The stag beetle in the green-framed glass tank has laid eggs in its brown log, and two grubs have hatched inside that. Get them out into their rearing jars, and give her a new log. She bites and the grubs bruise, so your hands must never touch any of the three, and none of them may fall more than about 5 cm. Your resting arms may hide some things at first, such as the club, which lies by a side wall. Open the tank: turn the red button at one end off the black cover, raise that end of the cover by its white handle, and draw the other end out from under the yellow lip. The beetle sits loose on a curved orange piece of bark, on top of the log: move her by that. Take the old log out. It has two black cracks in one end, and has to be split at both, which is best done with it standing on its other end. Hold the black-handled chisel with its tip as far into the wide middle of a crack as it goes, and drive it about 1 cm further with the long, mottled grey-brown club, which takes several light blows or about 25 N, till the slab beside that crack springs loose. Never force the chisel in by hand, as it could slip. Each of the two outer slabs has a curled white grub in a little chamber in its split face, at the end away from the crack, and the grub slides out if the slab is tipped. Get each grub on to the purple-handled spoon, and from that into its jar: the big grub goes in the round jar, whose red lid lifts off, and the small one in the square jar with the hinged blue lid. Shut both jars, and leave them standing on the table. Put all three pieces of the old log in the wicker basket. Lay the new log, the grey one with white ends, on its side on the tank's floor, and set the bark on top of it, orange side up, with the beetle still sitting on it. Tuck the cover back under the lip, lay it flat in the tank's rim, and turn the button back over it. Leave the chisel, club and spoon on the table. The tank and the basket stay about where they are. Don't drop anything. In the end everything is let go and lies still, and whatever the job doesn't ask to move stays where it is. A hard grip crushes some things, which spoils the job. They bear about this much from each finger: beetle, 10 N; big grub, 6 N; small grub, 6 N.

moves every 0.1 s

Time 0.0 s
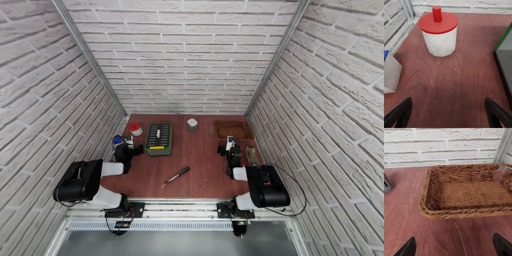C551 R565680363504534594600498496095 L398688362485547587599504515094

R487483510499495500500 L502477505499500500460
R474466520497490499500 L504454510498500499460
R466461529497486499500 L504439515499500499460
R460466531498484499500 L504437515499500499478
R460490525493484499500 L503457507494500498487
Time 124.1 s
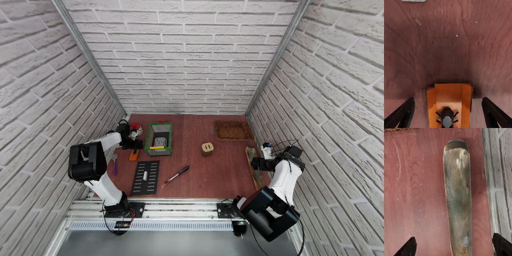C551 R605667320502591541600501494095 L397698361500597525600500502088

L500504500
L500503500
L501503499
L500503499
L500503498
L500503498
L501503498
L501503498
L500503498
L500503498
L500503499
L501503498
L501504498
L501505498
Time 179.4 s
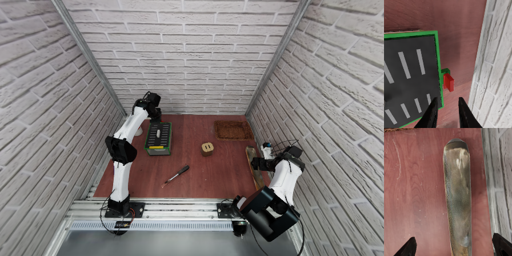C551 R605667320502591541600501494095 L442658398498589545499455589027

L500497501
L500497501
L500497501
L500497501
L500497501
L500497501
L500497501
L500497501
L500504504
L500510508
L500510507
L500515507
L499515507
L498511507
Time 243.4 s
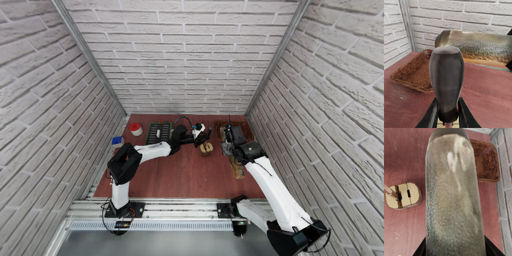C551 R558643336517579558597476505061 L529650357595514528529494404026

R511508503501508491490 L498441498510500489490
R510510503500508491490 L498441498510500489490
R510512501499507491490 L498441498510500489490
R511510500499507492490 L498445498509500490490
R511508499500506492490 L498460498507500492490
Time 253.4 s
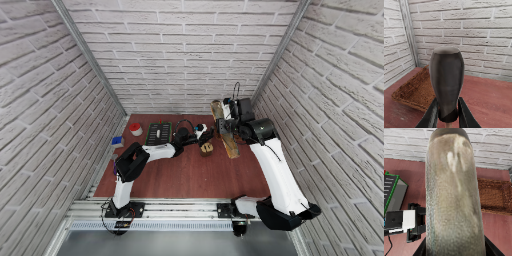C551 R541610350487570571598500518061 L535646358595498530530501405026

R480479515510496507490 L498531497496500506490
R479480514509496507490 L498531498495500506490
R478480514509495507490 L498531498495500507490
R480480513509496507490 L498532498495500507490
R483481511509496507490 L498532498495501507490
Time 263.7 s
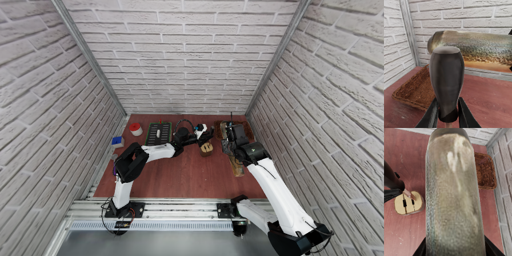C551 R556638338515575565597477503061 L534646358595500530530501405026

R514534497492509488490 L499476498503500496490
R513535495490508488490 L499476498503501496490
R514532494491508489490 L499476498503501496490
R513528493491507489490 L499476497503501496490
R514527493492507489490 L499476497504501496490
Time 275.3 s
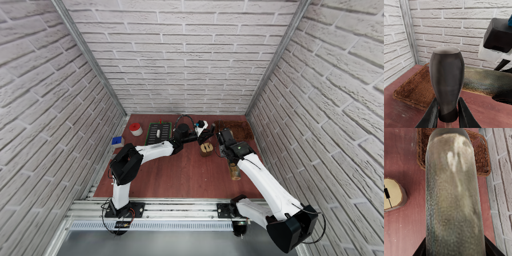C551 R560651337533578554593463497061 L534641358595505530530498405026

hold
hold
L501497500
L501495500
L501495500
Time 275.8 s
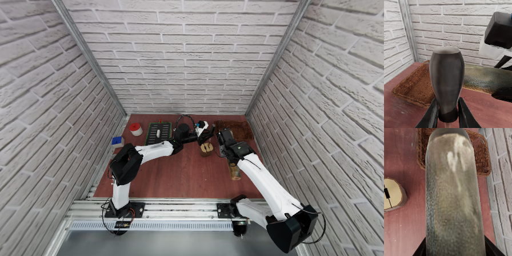C551 R560651337533578554593463497061 L534642358595507530530498405026

L501494500
L501494500
L501494500
L501494501
L501494501
L501495500
L500496500
L500497500
L500497500
L500501500
L500504500
L500506500
L500509500
L500512500
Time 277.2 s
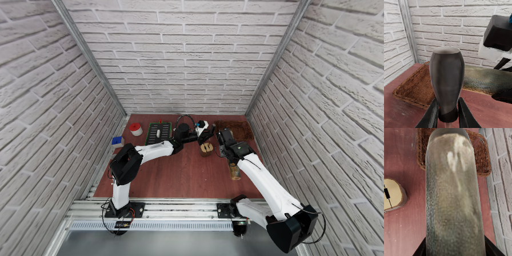C551 R560651337533577554593463497061 L534641358595506530530499405026

L500515500
L500516500
L500518500
L500518500
L500518501
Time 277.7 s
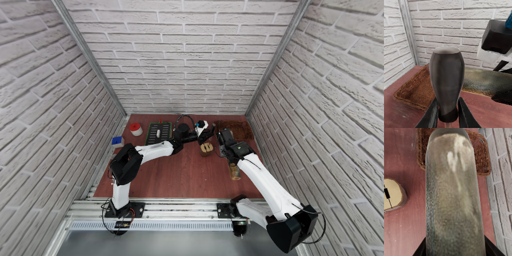C551 R560651337533577554593463497061 L534640358595504530530500405026

L500519500
L500519500
L500519501
L500519501
L500519501
L500519501
L500519501
L501518501
L501515502
L501512502
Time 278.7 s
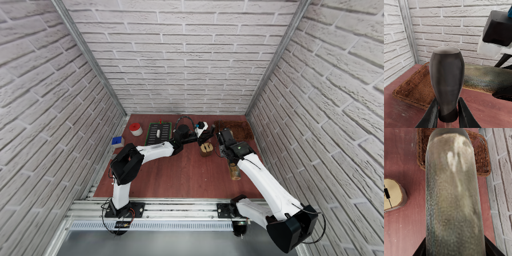C551 R560651337533577554593463497061 L534643358595505530530500405026

L501509501
L501508501
L501508501
L500508501
L500506501
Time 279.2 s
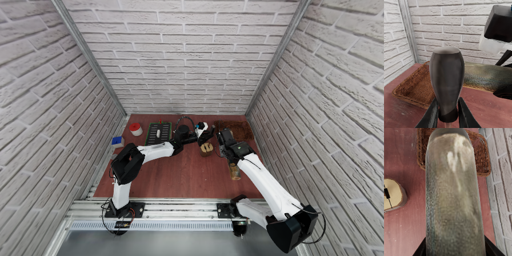C551 R560651337533577554593463497061 L534644358595505530530499405026

L500504500
L500503501
L500503501
L500503500
L500503501
L500503501
L500503501
L500503501
L500503501
L500503501
L500503501
L500506501
L500508501
L500509500
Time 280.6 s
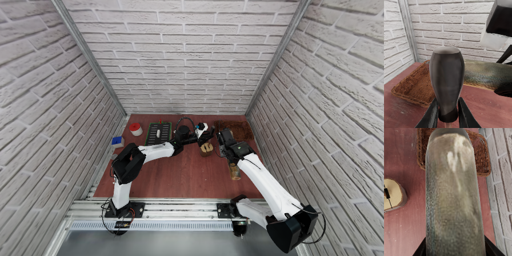C551 R560651337533577554593463497061 L534645358595505530530499405026

L500510500
L500509500
L500508500
L500507500
L500507500
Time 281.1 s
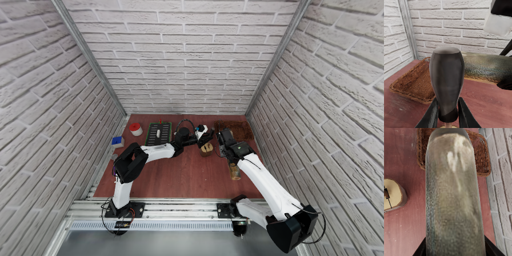C551 R560651337533577554593463497061 L534650358595506530530499405026

L500507500
L500508500
L500506500
L500506500500501500490
L500507500
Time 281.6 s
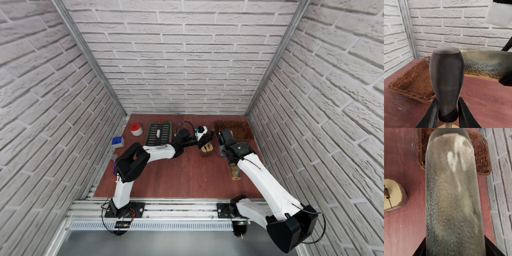C551 R560651337533577554593463497061 L535652358595505530530499405026

L499507500
L499507500
L499507500
L500506499
L500507499
L500507500
L499507500
L500506500
L500507499
L500507499
L500507500
L499507500
L499507500
L500507500
R498484502504497505490 L500507499
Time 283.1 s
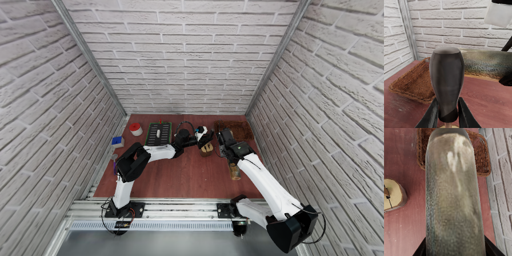C551 R560651337533577554593463497061 L535652358595504530530500405026

R496467503506494509490 L500507499
R494452504509491513490 L499507500
R492442502511489515490 L499507500
R491444499510487516490 L500507500
R489449497508485516490 L500507499
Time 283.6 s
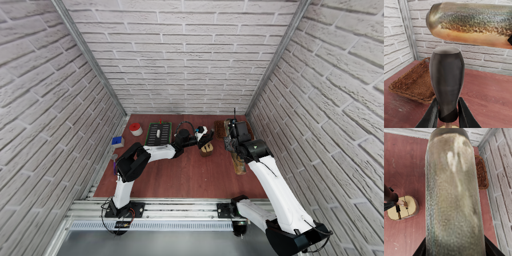C551 R560632340517574566598478499061 L535652358595504530530500405026

R486453498507484516490 L500507499
R482452499507483517490 L500507500
R477451501508483517490 L499507500
R474452505509483517490 L499507500
R466461512507484515490 L500507500
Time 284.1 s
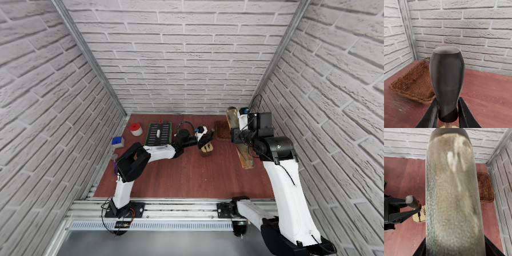C551 R559614340500568573599492508061 L535652358595504530530500405026

R461468516506485514490 L500507499
R456478520504487512490 L500507499
R453483521504490510490 L500507500
R463488515504492509490 L499507500
R468488515504495507490 L499507500
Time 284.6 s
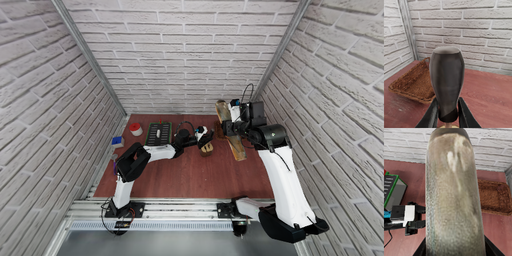C551 R547609346485567573598500520061 L535652358595504530530500405026

R473487515505498507490 L500507499
R472485517506498506490 L500507499
R476487513506498506490 L500507500
R479486513506498506490 L499507500
R481484513507499506490 L499507500
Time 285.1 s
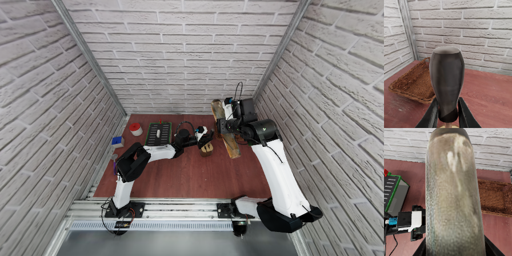C551 R542609350485568571598501520061 L535652358595504530530500405026

R480482513508499506490 L500507499
R480484512507498506490 L500507499
R481484512507498506490 L500507499
R482484512507498506490 L499507500
R481484511507498506490 L499507500
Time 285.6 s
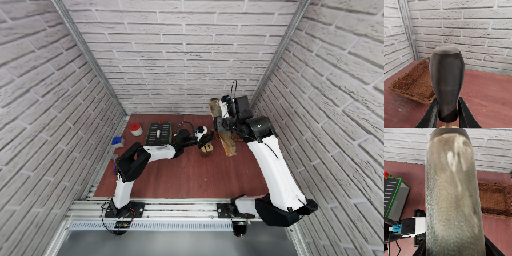C551 R539609352486568572598500519061 L535652358595504530530500405026

R482484510507498507490 L500506500
R484484509507498507490 L500507499
R487484508507498507490 L500506499
R488484507507498506490 L500506499
R487484507507497506490 L500507499
R487484507507497506490 L500507499
R487484506507497506490 L500507500
R487485506507497506490 L500507499
R487485506507497506490 L500507499
R487485506507497506490 L500506499
R487485506507497506490 L499507500
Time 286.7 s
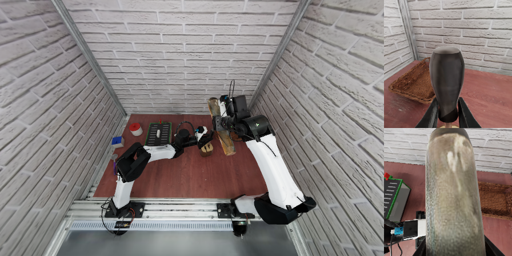C551 R537609353486568572598501519061 L535652358595504530530500405026

R487485506507497506490 L500506500
R488486506507497506490 L500507499
R491488504505498505490 L500507499
R495491502504499504490 L500506499
R497495501502499502490 L500507499
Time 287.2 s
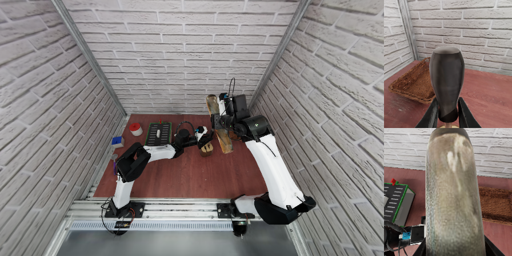C551 R535607355483564575598503520061 L535652358595504530530500405026

R497495500 L500506499
R497496500 L500507500
R497496500 L500507500
R497496500 L500506500
R497496500 L500506499
R497496500 L500507499
R498496500 L500507499
R499496500 L500507500
R499497500 L500507500
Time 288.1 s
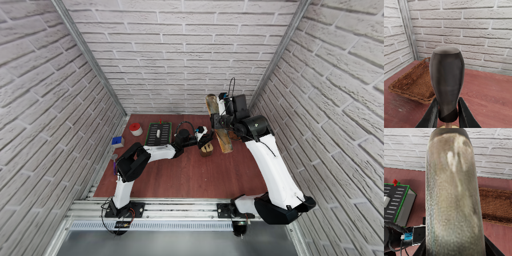C551 R534606355482563575598504521061 L535652358595504530530500405026

R500497499 L500507500
R500497499 L500507499
R500497499 L500507499
R500497499 L500506499
R500497499 L500506499
R500497499 L500506499
R500497499 L500506499
R500497500 L500506499
R500497499 L500506499
R500519504495500498490 L500506499
R501565509482500493490 L500506499
R504610509470500488490 L500506499
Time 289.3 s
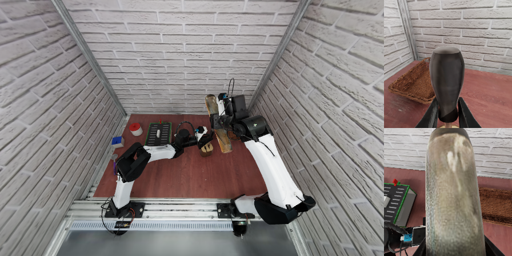C551 R533610356482566573598503521061 L535652358595504530530500405026

R504605507471500488490 L500506499
R508597501471500489490 L500506500
R509553496483500493490 L500506500
R510539491486500494490 L500504499
R511539489486500493490 L500504499
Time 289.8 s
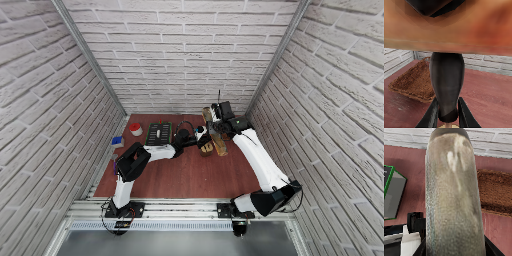C551 R532628359485577562598502521061 L534653358595504530530499405026

R511539488485500493490 L500504499
R511539488485500493490 L500504499
R511539487485500493490 L500504499
R511539487485500493490 L500504499
R511539487485500493490 L500504499
R511539487485500493490 L500504499
R511539487485500493490 L500504499
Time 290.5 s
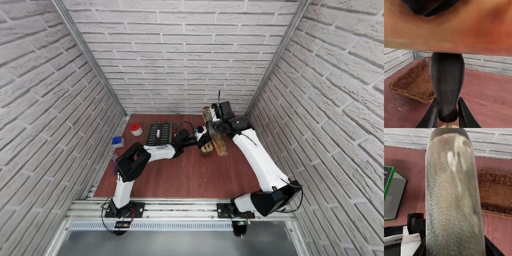C551 R532628360484576563598503522061 L534653358595504530530499405026

R511539487485500493490 L500504499
R511538486484500493490 L500503499
R511538486484501492490 L500503499
R511538486484501492490 L500503499
R500500500500500500490 L500503499
L500503499
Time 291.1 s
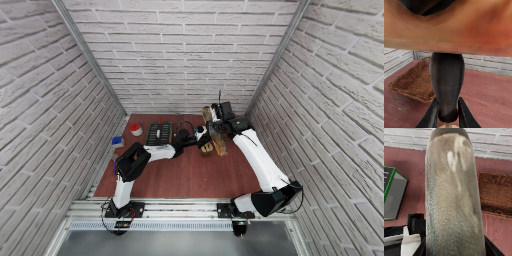C551 R532629360483576563597503522061 L534653358595504529529499404026

L500503499
L500503501
R501486498503500501490 L500503502
R502453491510501503490 L500503502
R505421482517501505490 L500503502
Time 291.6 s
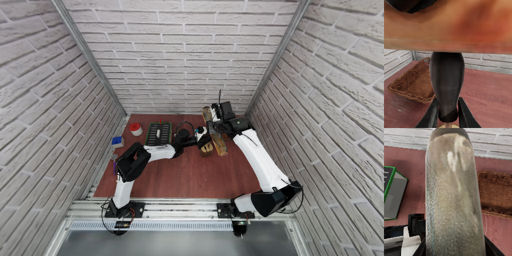C551 R532626359483576563597503522061 L534653357596504528528501404026

R507409479520502506490 L499503502
R506424482519502506490 L500503502
R505452483512501504490 L500503501
R503477487505501502490 L500503501
R501487493503501501490 L500503501
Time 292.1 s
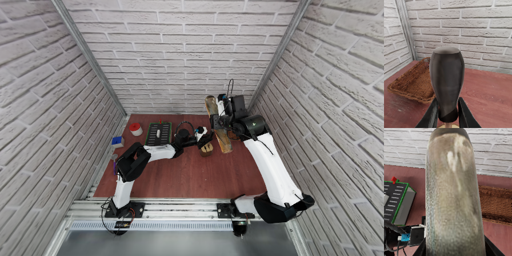C551 R534609355481566573598504522061 L534653357596504528528501404026

R500486496504501502490 L500503501
R499484498505501502490 L500503501
R499484498505501502490 L500503501
R499484498505501502490 L500503501
R499484498505501502490 L500503501
R499484498505501502490 L500503501
R499484498505501502490 L499503501
